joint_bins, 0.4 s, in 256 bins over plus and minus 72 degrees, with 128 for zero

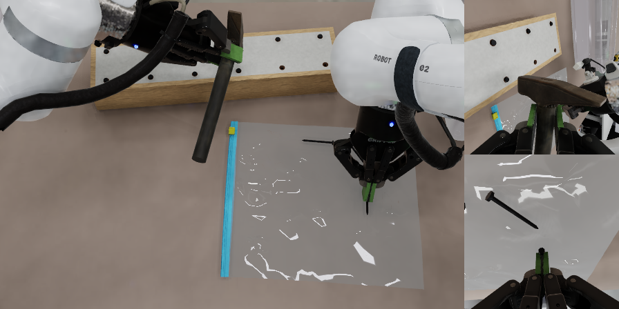R joints 31 6 -11 -130 14 110 20, 369 -223 19, -46 5 -89, -10 -99 0, 2. L joints -21 12 -6 -116 -71 133 36, 533 -14 139, 2 -81 -59, -18 -58 79, 23. Camera 15 -10 854, 45 -1 -89, -1 -100 0

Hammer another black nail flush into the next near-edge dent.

126 118 127 130 130 119 117 0 128 128 128 128 128 128 128 0
